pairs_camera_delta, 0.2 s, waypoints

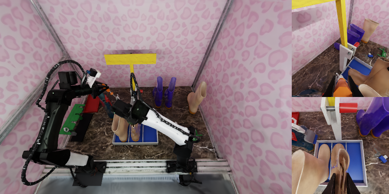R -59 82 669, -2 -4 100, 100 1 2, 19. L -234 -60 660, 74 -20 64, 61 60 -52, 20. Camera 889, -2 -63 -78

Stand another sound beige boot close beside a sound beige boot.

R: position x=-1 y=-12 z=-6 rotation rx=+2.6 ry=-1.1 rz=+1.5 grip=-19 | L: position x=+0 y=+0 z=+0 rotation rx=+0.0 ry=+0.1 rz=+0.0 grip=-20
